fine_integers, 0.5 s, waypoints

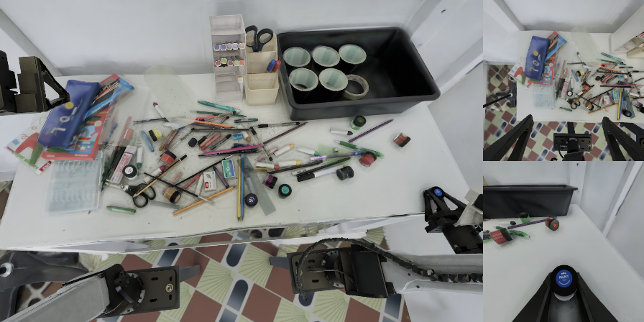R 142 -529 19, 96 -7 -26, -7 -100 0, 32. L 280 271 305, 47 -2 -88, 0 -100 2, 93. Camera 47 -2 564, 39 -7 -92, -10 -99 3
14241,-52900,1864,24553,-848,18858,3247,27969,27130,30453,30249,44,7556,9320

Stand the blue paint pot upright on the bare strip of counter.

14132,-52986,1705,24699,-880,18694,5604,27822,25907,29802,30178,-1042,7416,8658
